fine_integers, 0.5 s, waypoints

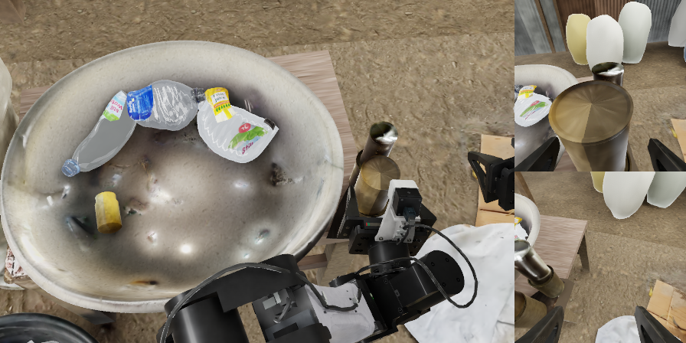R 359 -318 234, 82 27 -50, 33 -94 2, 70. L 314 -152 174, 99 0 -16, -1 -100 -6, 84. Camera -2 20 863, 46 3 -89, 2 -100 -2
35888,-31760,23419,-25626,-4499,-14801,6972,31392,-15245,17390,-23589,788,-20114,8446

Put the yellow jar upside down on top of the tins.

35913,-31777,23448,-25625,-4504,-14810,7046,27061,-10988,23144,-24291,311,-19389,6838
